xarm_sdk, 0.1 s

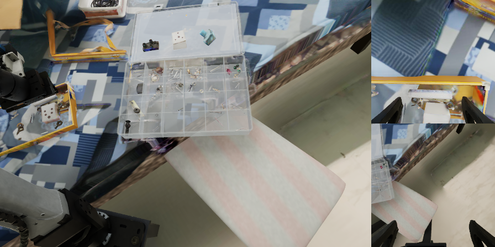R 278 -273 325, 47 0 -88, -1 -100 -1, 93. L 280 494 43, 30 19 -93, 56 -83 1, 79. Camera 54 -6 559, 37 17 -91, 20 -97 -10
right.set_servo_cartesian([278.2, -273.1, 325.2, -179.5, -28.1, -0.6])
right.set_gripper_position(848)
left.set_servo_cartesian([279.5, 494.4, 42.9, 179.6, -20.8, 34.4])
left.set_gripper_position(722)

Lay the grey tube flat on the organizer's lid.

right.set_servo_cartesian([278.2, -272.9, 325.2, -179.5, -28.1, -0.6])
right.set_gripper_position(850)
left.set_servo_cartesian([276.6, 493.7, 23.2, 179.7, -19.1, 33.8])
left.set_gripper_position(728)
